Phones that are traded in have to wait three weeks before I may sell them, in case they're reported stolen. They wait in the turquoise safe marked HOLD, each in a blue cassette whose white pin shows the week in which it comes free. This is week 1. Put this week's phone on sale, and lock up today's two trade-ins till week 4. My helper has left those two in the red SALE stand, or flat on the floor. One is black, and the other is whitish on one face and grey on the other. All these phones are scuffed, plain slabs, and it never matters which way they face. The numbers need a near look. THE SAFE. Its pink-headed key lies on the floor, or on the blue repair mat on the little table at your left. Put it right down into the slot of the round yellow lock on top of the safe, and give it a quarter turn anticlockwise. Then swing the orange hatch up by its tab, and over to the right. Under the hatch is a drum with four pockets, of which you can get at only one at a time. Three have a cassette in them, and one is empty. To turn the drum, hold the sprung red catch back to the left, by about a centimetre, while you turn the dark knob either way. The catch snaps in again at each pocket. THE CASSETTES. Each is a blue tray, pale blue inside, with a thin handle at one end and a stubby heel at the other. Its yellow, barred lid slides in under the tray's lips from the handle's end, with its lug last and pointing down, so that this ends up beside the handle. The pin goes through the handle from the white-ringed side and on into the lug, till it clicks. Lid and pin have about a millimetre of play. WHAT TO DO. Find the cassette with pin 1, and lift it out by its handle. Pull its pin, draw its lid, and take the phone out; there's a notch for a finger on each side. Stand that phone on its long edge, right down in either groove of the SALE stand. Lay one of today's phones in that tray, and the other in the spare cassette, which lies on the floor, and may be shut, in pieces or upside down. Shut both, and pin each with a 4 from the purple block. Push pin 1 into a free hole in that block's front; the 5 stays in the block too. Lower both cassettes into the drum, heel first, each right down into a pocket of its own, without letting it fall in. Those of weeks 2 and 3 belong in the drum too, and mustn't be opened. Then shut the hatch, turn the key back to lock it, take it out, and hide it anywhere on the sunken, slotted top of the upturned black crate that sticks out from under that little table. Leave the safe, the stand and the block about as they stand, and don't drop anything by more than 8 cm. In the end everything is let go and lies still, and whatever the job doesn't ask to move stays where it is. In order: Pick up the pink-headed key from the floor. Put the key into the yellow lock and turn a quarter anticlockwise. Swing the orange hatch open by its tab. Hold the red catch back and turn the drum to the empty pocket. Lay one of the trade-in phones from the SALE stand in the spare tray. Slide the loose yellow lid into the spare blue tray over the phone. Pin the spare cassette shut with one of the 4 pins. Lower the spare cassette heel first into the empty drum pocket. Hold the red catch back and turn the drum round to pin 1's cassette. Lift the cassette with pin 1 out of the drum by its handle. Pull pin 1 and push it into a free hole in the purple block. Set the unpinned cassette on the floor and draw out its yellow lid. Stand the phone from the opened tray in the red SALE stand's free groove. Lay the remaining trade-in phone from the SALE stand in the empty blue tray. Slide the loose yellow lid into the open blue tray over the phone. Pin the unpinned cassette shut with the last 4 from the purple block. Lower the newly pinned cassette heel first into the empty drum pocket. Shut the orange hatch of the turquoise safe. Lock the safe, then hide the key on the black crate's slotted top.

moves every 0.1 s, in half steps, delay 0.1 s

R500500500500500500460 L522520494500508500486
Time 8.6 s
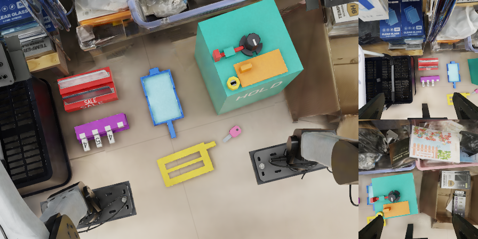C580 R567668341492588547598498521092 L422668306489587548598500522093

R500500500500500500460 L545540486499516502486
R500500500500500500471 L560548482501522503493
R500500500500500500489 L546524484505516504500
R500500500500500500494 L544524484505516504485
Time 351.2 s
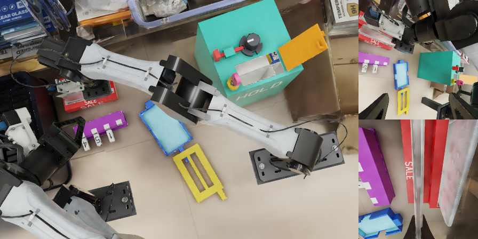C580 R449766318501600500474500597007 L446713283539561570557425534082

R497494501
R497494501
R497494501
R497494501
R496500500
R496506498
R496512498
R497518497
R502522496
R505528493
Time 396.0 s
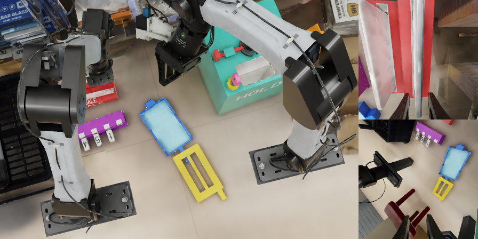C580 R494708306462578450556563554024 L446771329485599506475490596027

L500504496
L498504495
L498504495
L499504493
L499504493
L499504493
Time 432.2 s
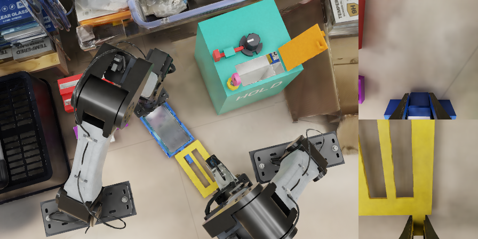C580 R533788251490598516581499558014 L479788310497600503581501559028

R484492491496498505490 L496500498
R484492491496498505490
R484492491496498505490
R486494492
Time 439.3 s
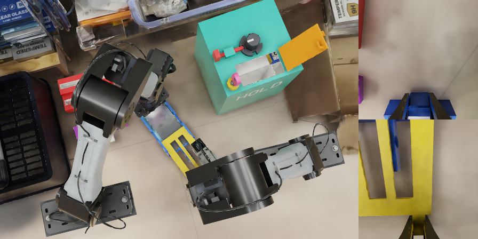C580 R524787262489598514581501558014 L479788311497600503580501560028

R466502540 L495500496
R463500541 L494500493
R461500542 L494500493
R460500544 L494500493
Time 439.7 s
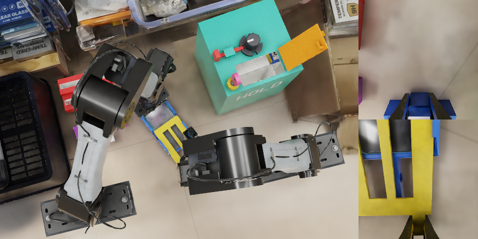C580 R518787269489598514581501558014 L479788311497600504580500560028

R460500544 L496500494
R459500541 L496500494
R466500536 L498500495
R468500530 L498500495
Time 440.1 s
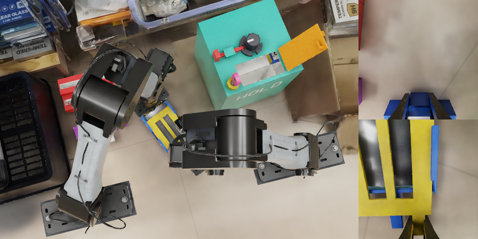C580 R514787276490599513581501559014 L479788312497600504581500559028

R471500529 L496500494
R469500528 L498500495
R468500530 L498500495
R468500530 L498500495
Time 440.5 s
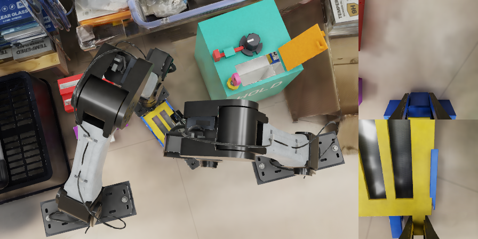C580 R511787280490599512580501560014 L479788312497600505581500559028

R470500524 L498500495
R483502510 L498500495
R485502505 L500500496
R487502499 L500500496
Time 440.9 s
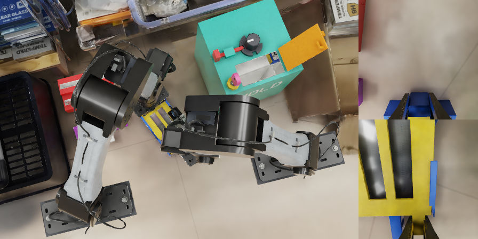C580 R510787281491599511580501560014 L479788312497600505581500559028

R491504496 L500500496
R495504491 L500500496
R498504490
R499504491
R500504496
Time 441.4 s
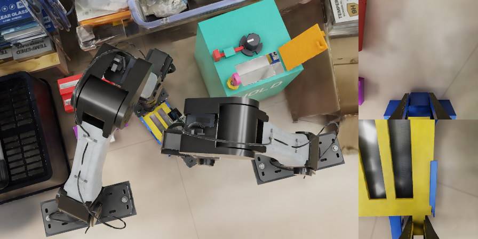C580 R510787280490599512580501559014 L479788311496600504581500559028

R502504496
R502504496
R502504496
R502504496
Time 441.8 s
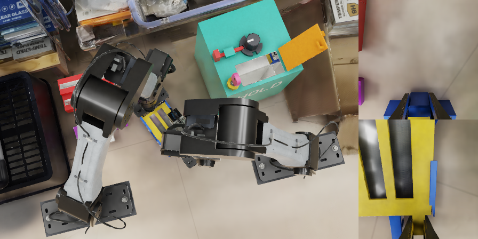C580 R510787280489599512581501559014 L479788311496600504581500558028

R502504496
R501504498
R503504499
R503504499
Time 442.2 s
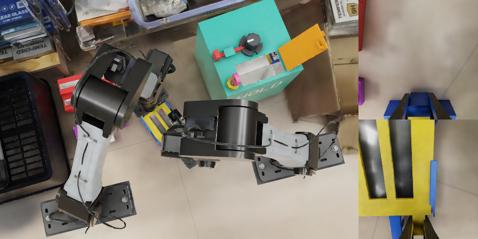C580 R509787280489599513581501559014 L479788311496600504581501558028

R503504499
R503504499
hold
hold
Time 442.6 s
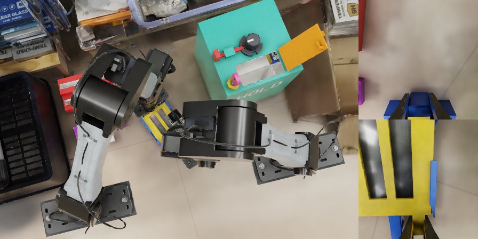C580 R509787280489598513581501559014 L479788311496600504581501558028

R501502498500498500514
R503502499500498500507
R502500496
R502500494
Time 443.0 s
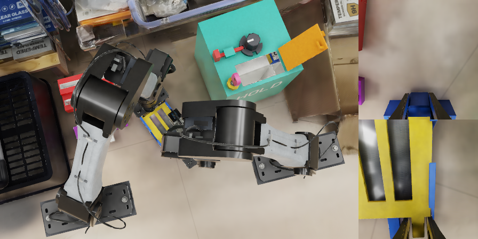C580 R509788281489598515581500559023 L479788311496600504581501559028

R500500494
R502500494
R500500494
R502500494
R500500494
R500500496
R497500497
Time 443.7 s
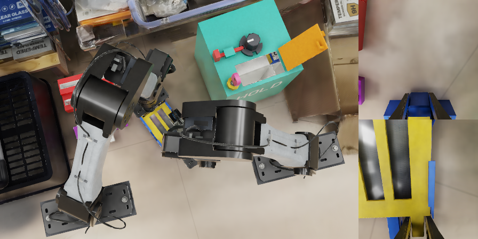C580 R510788280489598514581500559022 L479788311496600504581501559028

hold
hold
hold
hold
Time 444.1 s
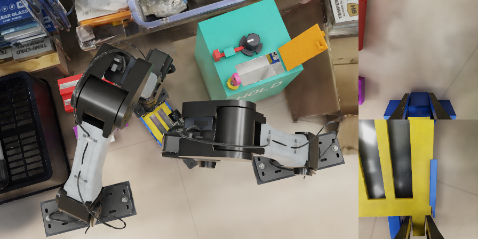C580 R510788280489598513581501559022 L479788311496600504581501559028

R501490498
R502482496
R502474496 L502490501
R497466497 L499482502
R495454496 L500466500
R500444496504502506500 L502450505502498496490
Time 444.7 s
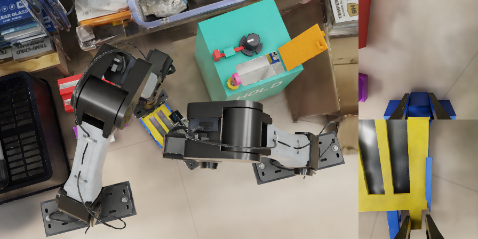C580 R511785279489599512580501560022 L478787309495600501580503559028

R502416494511502515500 L503430499494494489490
R509392495518502525500 L502418494487490484490
R510376496524502532500 L504414486480486476490
R512370498529504534500 L503412488477484471490
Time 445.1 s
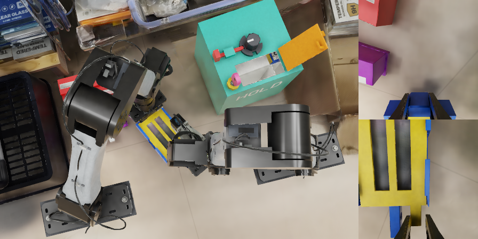C580 R511771274479597512576508564022 L477779302497599488578510562028

R514372502531506535500 L506412492478482469490
R517372505531508535500 L512410498481482468490
R517374505530508536500 L514410502482482466490
R506368502528508542500 L520408504481480462490
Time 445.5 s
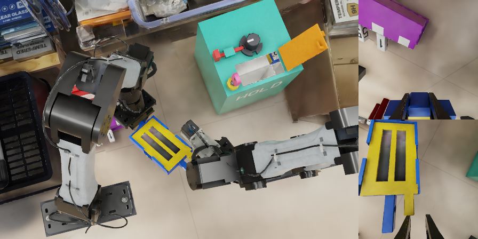C580 R514750270463590522571512570022 L473768291506593464571521567028

R497362501526508546506 L524408506482478460490
R488350497525510549506 L522408505484476461490
R479336493523510555507 L521408502484476461490
R481332494519510558500 L519410501484476461490
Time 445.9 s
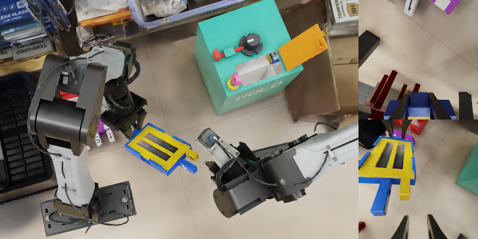C580 R518731267448580530564512576027 L472755283521581445565530569028

R480356500515512552506 L521436517497482466490
R481384505511514546500 L522462535511488474490
R484410508509514536500 L520478541518492482490
R485424509507512531500 L517480537517494485490
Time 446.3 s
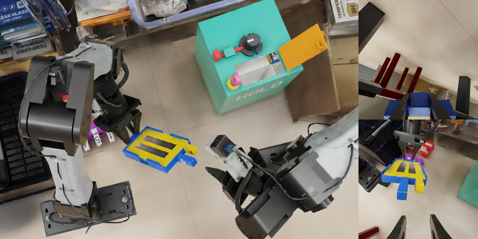C580 R517714265434566536560517578033 L473748280532572438563532570028

R486434507504510526500 L513480536516494487490
R482450512502510520500 L513480536518494488490
R479464513499508517500 L511484531515494491490
R479472515500508515500 L507490520509496493490
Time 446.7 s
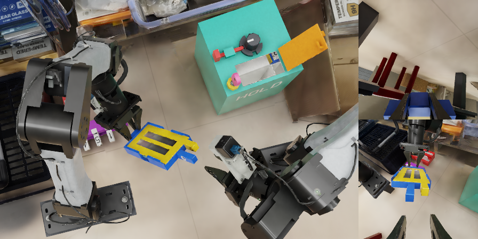C580 R516709264430561538559520578034 L474746282536573442563527573028

R482480518502506512500 L504498510
R483488521505504509500 L500500504
R487494521507504505500
R494500519508502501500
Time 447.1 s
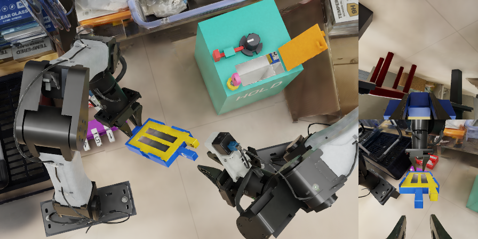C580 R512707265427557538559526576034 L475745284539573444563523574028

R498500514506502500500
R502500512
R502498512
R502498512
